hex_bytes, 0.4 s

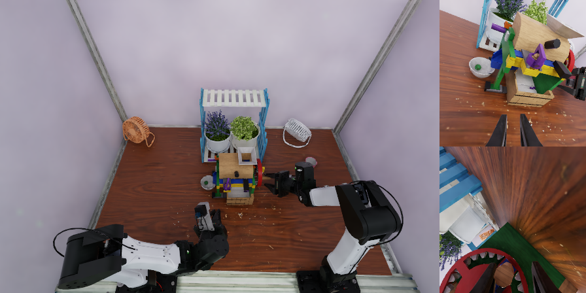R 203 831 494, -67 51 54, 1 73 -69, 40. L -15 762 317, 21 27 94, 92 -38 -10, 15. Camera 882, 0 77 63, 100 0 0

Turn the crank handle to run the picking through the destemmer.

8008008008008008008E6800800800800800800D74
